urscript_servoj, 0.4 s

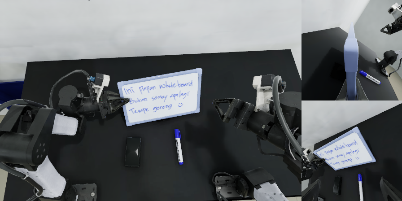R joints 15 45 55 -51 -13 37, 225 -210 260, 66 41 -63, -4 -82 -57, 92. L joints -10 113 32 73 73 -26, 312 93 118, 13 -99 -5, -82 -13 55, 10. Camera 55 17 807, 34 -2 -94, -5 -100 0
servoj([0.2556, 0.7812, 0.9578, -0.8879, -0.2223, 0.6412]) # right
rq_move(0) # right
servoj([-0.1688, 1.9762, 0.5539, 1.2729, 1.2744, -0.4509]) # left
rq_move(227) # left

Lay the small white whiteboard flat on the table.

servoj([0.7094, 0.6122, 0.6756, -0.5759, 0.1303, 1.1876]) # right
servoj([-0.1536, 1.8163, 0.5409, 1.2133, 1.2291, -0.6944]) # left
rq_move(255) # left
